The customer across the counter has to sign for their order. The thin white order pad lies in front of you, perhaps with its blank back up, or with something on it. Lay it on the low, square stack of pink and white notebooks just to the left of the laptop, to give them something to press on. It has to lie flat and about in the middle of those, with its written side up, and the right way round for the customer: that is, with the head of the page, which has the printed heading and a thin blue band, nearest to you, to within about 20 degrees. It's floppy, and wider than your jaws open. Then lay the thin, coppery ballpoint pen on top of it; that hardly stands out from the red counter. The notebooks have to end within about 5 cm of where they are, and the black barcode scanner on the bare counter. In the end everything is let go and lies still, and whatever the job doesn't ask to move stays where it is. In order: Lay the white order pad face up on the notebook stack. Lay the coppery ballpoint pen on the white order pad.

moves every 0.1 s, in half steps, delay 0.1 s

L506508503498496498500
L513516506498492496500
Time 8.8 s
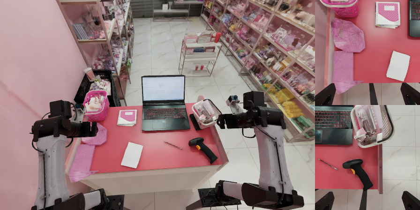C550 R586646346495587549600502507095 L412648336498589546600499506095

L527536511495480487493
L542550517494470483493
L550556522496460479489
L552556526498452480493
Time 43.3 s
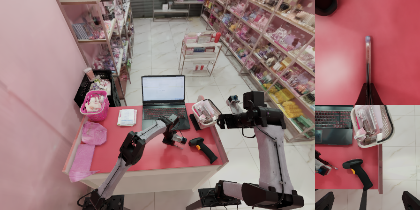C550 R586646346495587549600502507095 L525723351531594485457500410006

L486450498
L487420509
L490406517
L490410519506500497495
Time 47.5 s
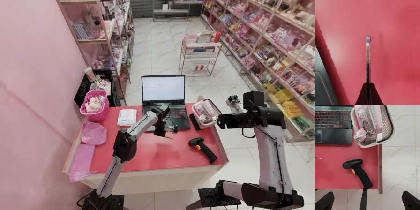C550 R586646346495587549600502507095 L508710360522597489479494402006

L449494541505468509495
L438494548507464507495
L430492553509460509495
L443492542507466507495
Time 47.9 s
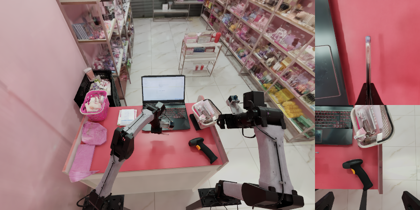C550 R586646346495587549600502507095 L500710367518598495498495400006

L440488550509464507495
L436490551511460507495
L447490542510466505495
L438490548511462505495
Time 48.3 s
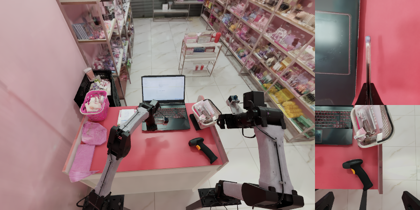C550 R586646346495587549600502507095 L490710373514599500516497401006

L434488553511460505495
L445490546511466505495
L438490550512464503495
L434488555514460504495
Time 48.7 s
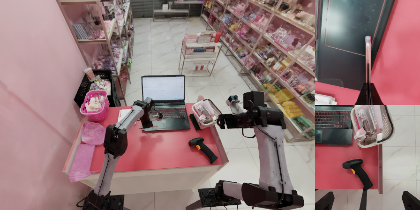C550 R586646346495587549600502507095 L482710378511599504531501405006

L445488546514466504495
L438488552514462504495
L434488555516460504495
L446488548514466502495
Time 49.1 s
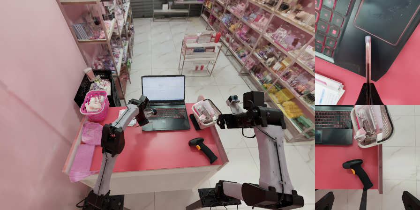C550 R586646346495587549600502507095 L473710384508599510547505412006

L438488556516464502495
L435488561518460500495
L446490556518466500495
L439494560518462500495
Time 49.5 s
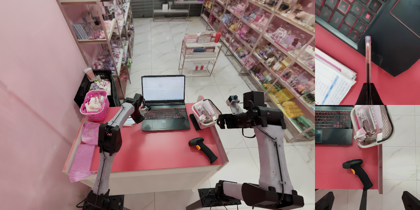C550 R586646346495587549600502507095 L463709391504599515564509423006

L435496563518460500495
L446498556516466500495
L439506562518464500495
L435520559514462502495
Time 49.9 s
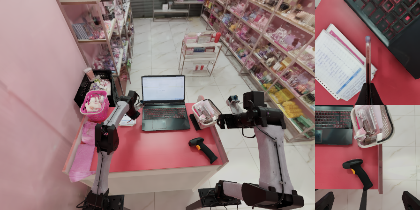C550 R586646346495587549600502507095 L454706398502597524576514436006

L444526552512466501495
L446536550512466499495
L453542543512468499495
L459546542512472499495
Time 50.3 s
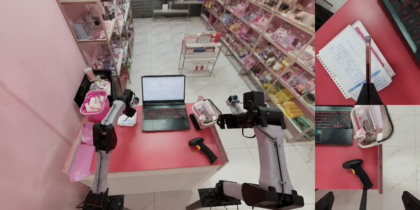C550 R586646346495587549600502507095 L447706403498596528584517449006

L464550534508476501495
L471552527506480501495
L478554522504484502495
L480558518504486502495
